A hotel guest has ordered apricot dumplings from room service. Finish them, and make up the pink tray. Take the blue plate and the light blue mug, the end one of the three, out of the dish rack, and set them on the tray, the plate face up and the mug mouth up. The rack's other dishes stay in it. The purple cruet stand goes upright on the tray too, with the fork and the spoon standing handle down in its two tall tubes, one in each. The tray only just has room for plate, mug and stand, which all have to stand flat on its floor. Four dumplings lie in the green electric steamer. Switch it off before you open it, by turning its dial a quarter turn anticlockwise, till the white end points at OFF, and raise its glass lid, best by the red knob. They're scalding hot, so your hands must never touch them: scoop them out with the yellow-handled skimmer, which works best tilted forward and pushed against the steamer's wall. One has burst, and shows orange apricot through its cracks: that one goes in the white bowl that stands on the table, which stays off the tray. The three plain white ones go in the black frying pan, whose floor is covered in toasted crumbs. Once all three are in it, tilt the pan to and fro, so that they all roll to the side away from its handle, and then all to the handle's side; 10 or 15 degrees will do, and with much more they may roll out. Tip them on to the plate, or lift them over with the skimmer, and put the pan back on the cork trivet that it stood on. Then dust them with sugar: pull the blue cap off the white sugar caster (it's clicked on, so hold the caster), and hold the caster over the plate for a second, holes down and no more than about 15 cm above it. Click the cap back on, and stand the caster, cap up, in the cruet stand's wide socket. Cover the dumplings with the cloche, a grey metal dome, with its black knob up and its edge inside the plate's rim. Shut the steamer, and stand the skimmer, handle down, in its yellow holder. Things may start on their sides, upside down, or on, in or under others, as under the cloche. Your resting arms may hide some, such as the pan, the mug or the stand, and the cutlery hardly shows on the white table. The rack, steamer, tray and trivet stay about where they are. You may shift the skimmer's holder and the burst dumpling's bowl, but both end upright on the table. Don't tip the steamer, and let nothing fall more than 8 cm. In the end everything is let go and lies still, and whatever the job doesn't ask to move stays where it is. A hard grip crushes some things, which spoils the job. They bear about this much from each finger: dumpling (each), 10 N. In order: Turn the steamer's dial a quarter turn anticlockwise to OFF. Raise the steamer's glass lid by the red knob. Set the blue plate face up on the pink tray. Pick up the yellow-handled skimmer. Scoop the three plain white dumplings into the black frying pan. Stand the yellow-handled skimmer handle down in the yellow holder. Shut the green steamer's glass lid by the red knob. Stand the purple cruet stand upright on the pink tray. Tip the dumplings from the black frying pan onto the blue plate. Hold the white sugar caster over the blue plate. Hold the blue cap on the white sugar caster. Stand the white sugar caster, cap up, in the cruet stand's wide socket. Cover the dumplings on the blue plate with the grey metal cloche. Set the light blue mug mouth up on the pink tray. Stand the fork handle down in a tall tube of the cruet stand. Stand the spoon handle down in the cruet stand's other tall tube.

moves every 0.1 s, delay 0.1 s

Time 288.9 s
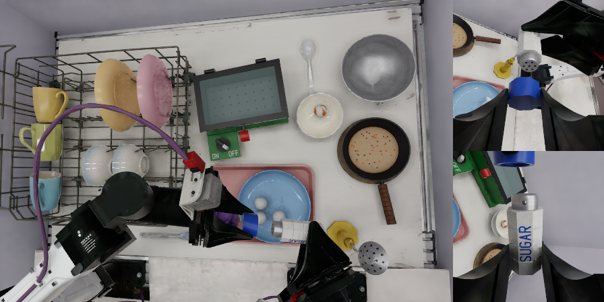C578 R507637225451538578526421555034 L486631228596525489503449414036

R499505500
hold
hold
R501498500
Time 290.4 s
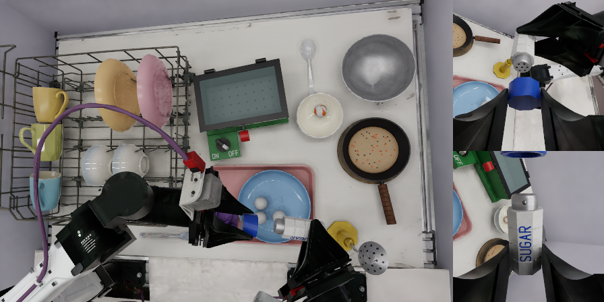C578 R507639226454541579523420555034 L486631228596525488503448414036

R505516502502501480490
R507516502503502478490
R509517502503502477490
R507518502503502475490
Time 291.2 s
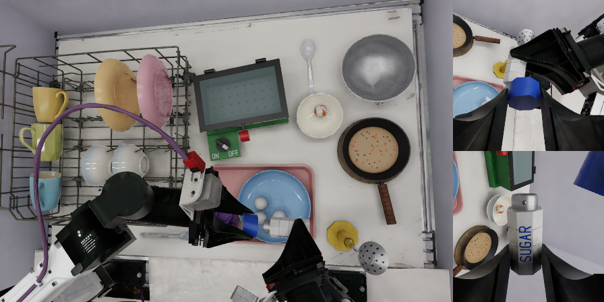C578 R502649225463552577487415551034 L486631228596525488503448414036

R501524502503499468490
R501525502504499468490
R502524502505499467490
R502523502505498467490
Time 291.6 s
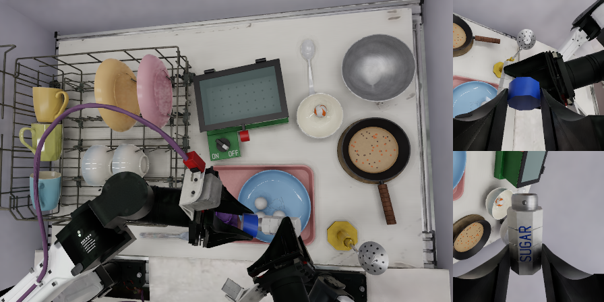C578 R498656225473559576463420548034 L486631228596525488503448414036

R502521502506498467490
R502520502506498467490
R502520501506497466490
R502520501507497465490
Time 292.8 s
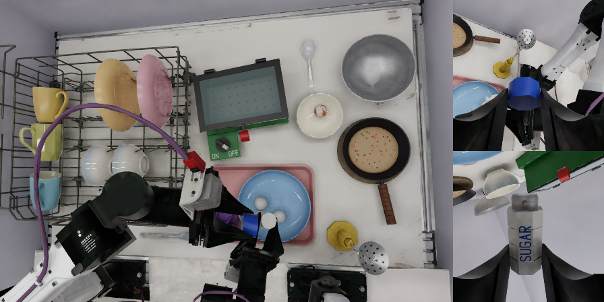C578 R487679224509560579411469534034 L486631228596525488503448414036

R506500502507495476490
R504501502507496475490
R505501502506496477490
R507499502506496479490
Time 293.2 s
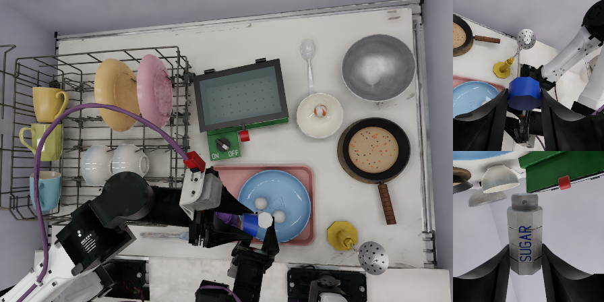C578 R486683224514558580407480531034 L486631228596525488503448414036

R507497502506496481490
R506497502506496480490
R506498501506496479490
R506498501505496479490
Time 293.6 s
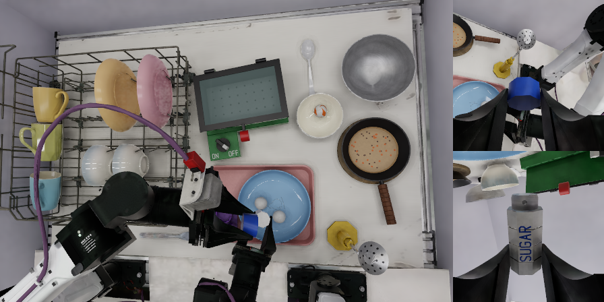C578 R485685224517556581406486530034 L486631228596525488503448414036

R507494502505496482490
R509491502505497485490
R509489502505497487490
R509489502505497487490
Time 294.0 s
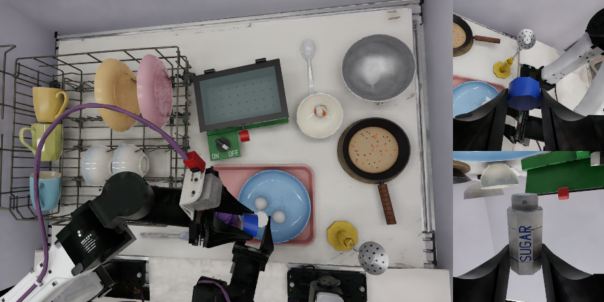C578 R484686224519555581405490529034 L486631228596525488503448414036

R509489502505497487490
R509489502505497487490
R509490502504497487490
R509493501503498488490
R508495501502499491490
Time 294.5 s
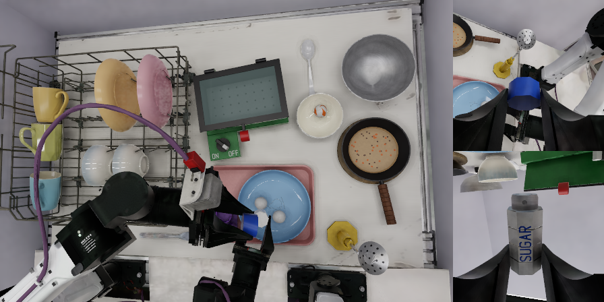C578 R485684224520551584404494527034 L486631228596525488503448414036

R506498500501499493490
R503499500500500496490
hold
hold
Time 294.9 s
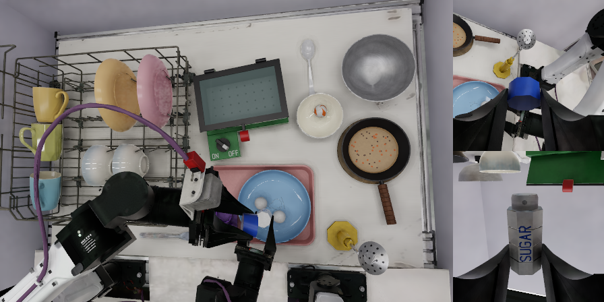C578 R487683224523548584403501526034 L486631228596525488503448414036

hold
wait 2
R501497499499502507490
R504494499498504512490
R507487499498506520490
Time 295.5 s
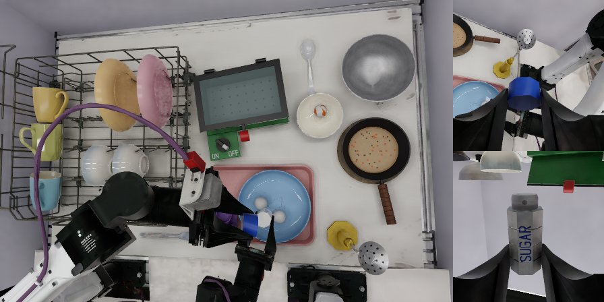C578 R487683224523548585403500526034 L486631228596525488503448414036

R510481499498508526490
R511479499497509529490
R511479499496510530490
R510479499496511531490
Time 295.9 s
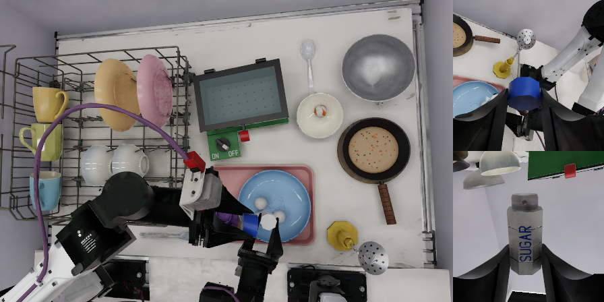C578 R490676224515552584407478530034 L486631228596525488503448414036

R509480499496511531490
R509480499496510532490
R508480499496510532490
R508479499496510533490
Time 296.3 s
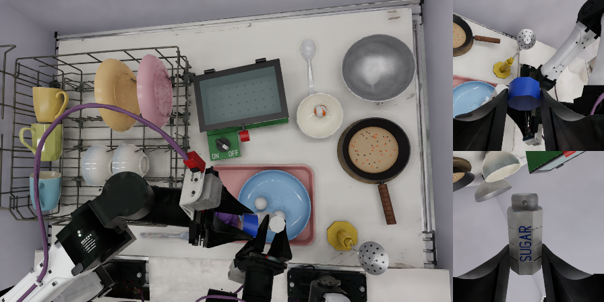C578 R494669224508555583419455537034 L486631228596525488503448414036

R506478499496509533490
R505479499496509533490
R504479499496509534490
R504478499496509534490
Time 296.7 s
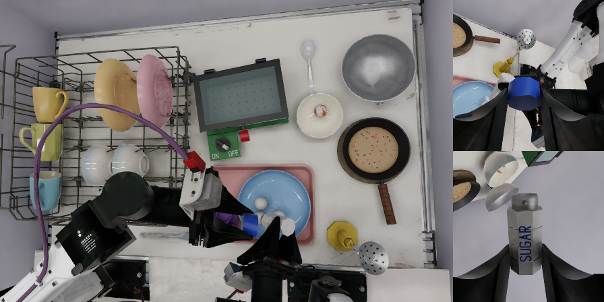C578 R498662224500557582436437544034 L486631228596525488503448414036

R503477499496508535490
R502476499496508535490
R501476499496507536490
R499475499496507536490
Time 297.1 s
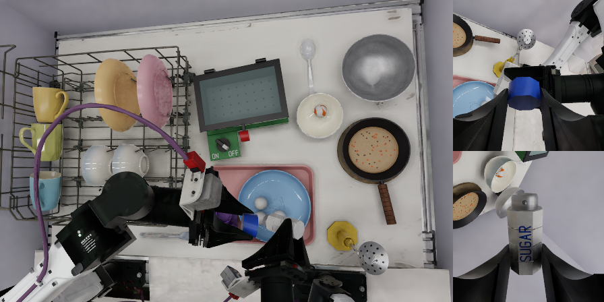C578 R501656224492556582458423549034 L486631228596525488503448414036

R498474499497506537490
R496472499497506538490
R495471500498505539490
R494469501499506540490
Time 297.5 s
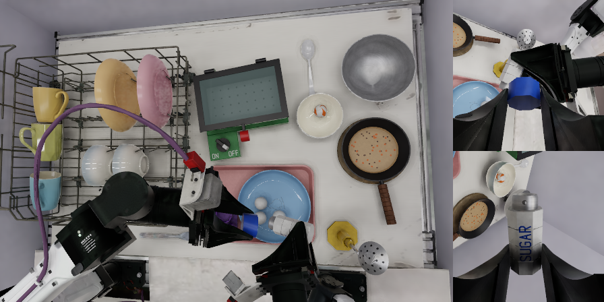C578 R506649223485555582483417552034 L486631228596525488503448414036

R494467501500506540490
R495465503502508538490
R498463504504510537490
R490469504504506530490
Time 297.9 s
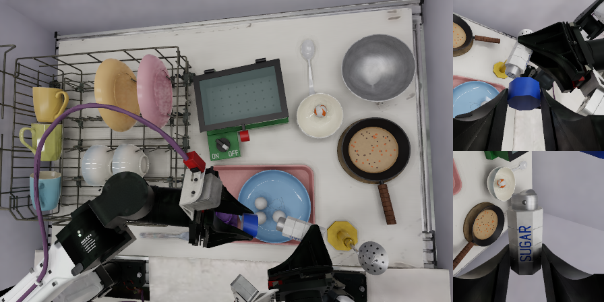C578 R510643224482551584509415553034 L486631228596525488503448414036

R482475504503501524490
R476480503503497519490
R473482503502496516490
R472482503502495515490
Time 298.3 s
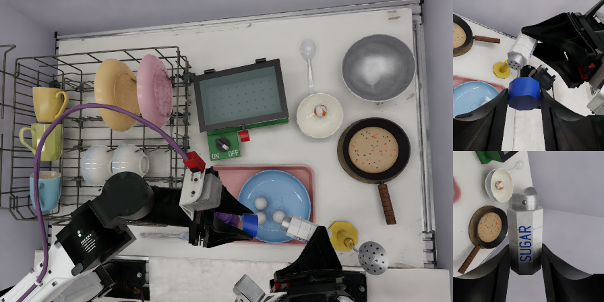C578 R509641224481549585517416552034 L486631228596525488503448414036

R474481504503496515490
R478481504503497514490
R481481503503498515490
R483481503504498515490
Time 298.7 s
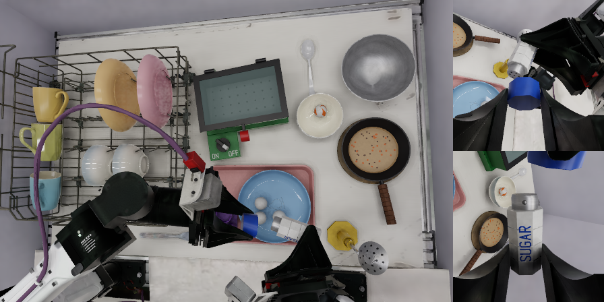C578 R506641224478550584516417553034 L486631228596525488503448414036

R485482503504499515490
R486482503504499514490
R487482504504499514490
R487483504504499514490
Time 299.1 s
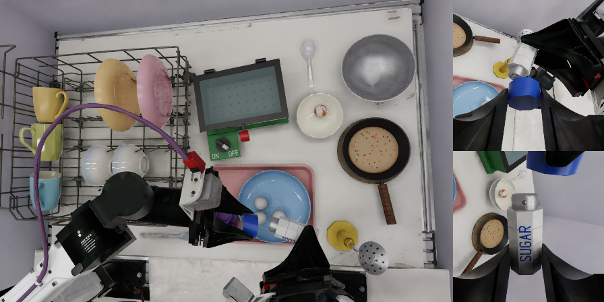C578 R505641224478549584517417553034 L486631228596525488503448414036

R488484503503499513490
R489487503503499511490
R492490502502499508490
R494495501501499505490
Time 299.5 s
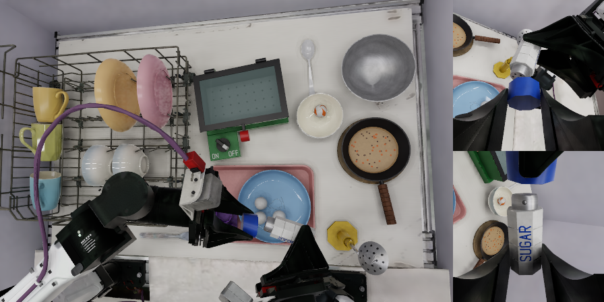C578 R503637225473545585524417551034 L486631228596525488503448414036

R497498500
hold
hold
hold
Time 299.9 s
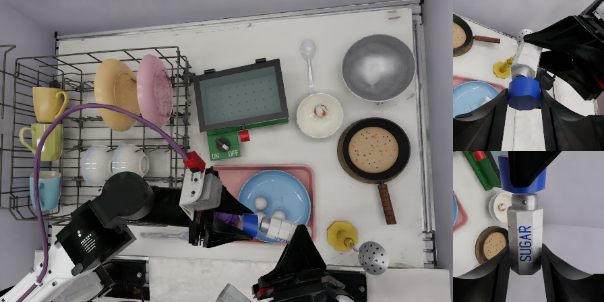C578 R502636225471544585526418551034 L486631228596525488503448414036

hold
R501500500500501499490
R500500501499503499490
R499500501499504498490
R497502501498505497490
R497502498498504495490
